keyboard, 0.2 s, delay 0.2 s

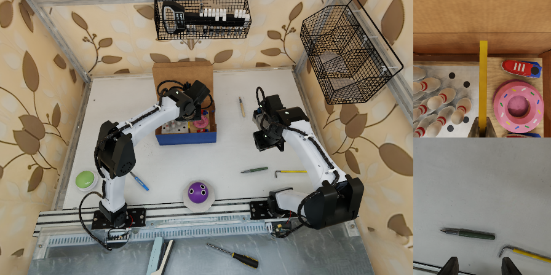R 210 744 372, -5 99 16, 95 0 32, 40. L -82 759 522, -5 88 46, 100 3 5, 6. Camera 889, -1 88 48, 100 1 0

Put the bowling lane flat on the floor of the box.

L> a1 f13 x6
